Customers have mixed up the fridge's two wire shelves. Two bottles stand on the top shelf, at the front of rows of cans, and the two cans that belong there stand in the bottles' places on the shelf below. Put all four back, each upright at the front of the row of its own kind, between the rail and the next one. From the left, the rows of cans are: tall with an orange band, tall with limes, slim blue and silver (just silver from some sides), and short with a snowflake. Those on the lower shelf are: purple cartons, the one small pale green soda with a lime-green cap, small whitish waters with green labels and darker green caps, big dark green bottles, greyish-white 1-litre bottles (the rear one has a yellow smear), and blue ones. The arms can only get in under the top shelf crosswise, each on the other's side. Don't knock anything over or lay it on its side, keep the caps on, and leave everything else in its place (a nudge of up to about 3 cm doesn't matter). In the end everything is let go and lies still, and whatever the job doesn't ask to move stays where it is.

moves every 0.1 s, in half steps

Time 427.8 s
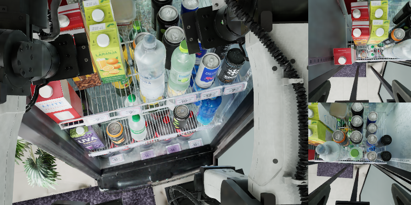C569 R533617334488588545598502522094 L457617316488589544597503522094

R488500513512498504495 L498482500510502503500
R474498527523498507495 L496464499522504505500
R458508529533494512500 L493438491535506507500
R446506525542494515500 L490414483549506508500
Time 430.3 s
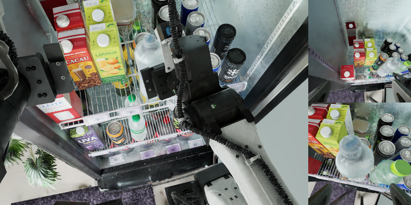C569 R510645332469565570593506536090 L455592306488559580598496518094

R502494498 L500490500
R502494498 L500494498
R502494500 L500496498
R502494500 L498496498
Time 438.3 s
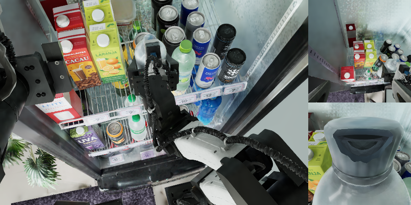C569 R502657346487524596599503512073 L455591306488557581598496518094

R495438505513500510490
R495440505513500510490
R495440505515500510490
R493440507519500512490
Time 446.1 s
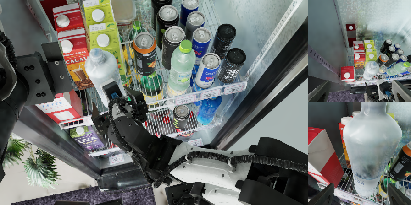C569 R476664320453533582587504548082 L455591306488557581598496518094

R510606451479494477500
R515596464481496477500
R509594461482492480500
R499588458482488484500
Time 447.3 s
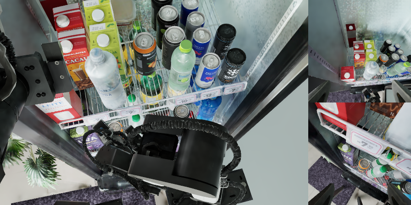C569 R473703303455567559575493566082 L455591306488557581598496518094

R483576472494478483500
R491578473494478481500
R499584474495480479500
R499584480496484481500
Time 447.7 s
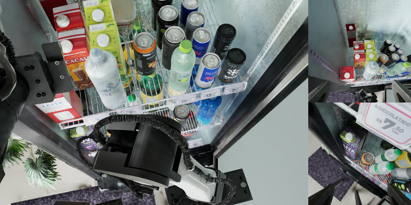C569 R471715301457573553570489571082 L455591306488557581598496518094

R500578484498486484500
R503582490500494486500
R504584499503500490500
R506574501503502492500
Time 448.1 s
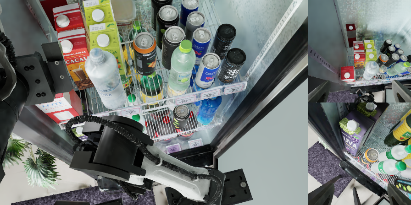C569 R469727300461577551567486573082 L455591306488557581598496518094

R512572516506514499500
R515570528509526507500
R516564530511528509500
R525564538513534512500
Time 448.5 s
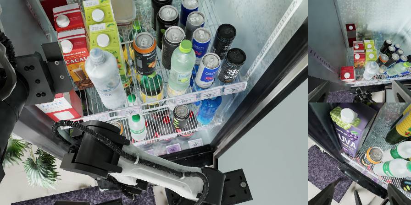C569 R467738303463574556573487567082 L455591306488557581598496518094

R530560546514540518500
R531546540512534514500
R537544539512534514500
R534538537514532514500
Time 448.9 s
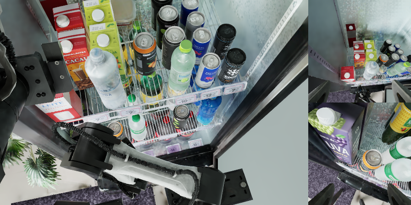C569 R466746309464567565583492555082 L455591306488557581598496518094

R539538527513528508500
R541540525511526505500
R540532521511524505500
R544536520512522504500
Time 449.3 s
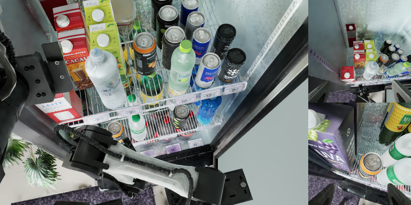C569 R466750312466562571589496546082 L455591306488557581598496518094

R547530512508518499500
R545526510508516497500
R543524510506514497500
R545530508505512495500
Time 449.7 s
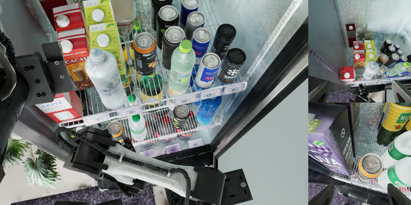C569 R465752314467559574591498541082 L455591306488557581598496518094

R548532504505510495500
R549528496501506490500
R546526490500500486500
R544520489500500486500
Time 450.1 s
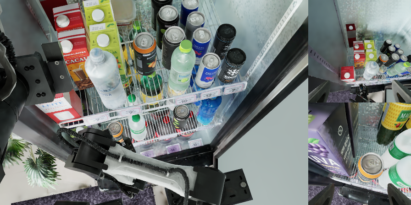C569 R466754315468558575592499540082 L455591306488557581598496518094

R542520489500500486500
R542520489500500486500
R541520491500500486500
R541520491500500486500
R542520489500500486500
R537518491500500488500
R533512494499500490500
R523504497501500492500
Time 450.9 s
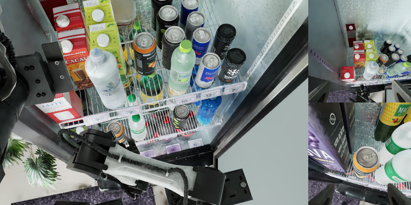C569 R470757314470560574591495540082 L455591306488557581598496518094

R510500499
hold
hold
hold
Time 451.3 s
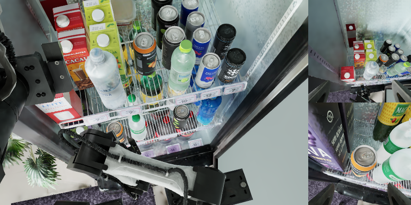C569 R470757314471560575591494540082 L455591306488557581598496518094

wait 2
R498500512507510509500
R499502524514518518500
R495514536517524524500
R490522543519526529500
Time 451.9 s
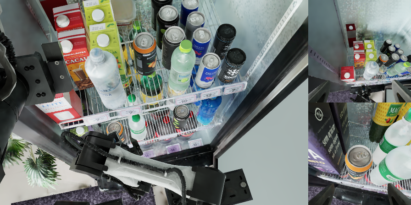C569 R472760316474554580594494535082 L455591306488557581598496518094

R479530552515520524500
R479532556512514518500
R482522544507508511500
R481520538501502504500
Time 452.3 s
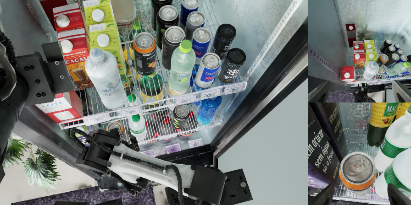C569 R470765323476547585596500527081 L455591306488557581598496518094

R480522532498496500500
R476526529494494499500
R477524521494492499500
R482524514492492499500
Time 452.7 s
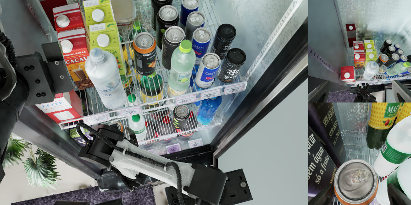C569 R469767327476546585596501526081 L455591306488557581598496518094

R486524512492494497500
R490524515492496497500
R490524517492496497500
R490522513492496497500
